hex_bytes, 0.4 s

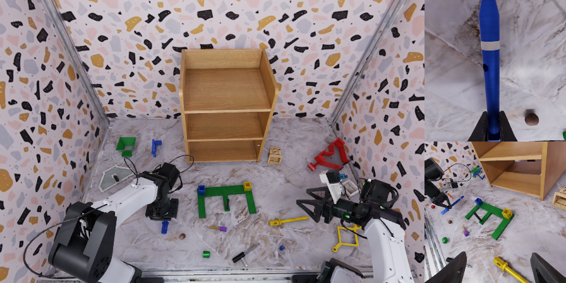R 309 694 354, -74 40 54, 67 33 66, 73. L -150 836 343, 2 100 1, 100 -2 -3, 11. Camera 883, 1 77 64, 100 -2 0

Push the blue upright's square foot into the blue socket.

9B6726A3CB3E52B696A03A0EC006FA687C21A04FFF
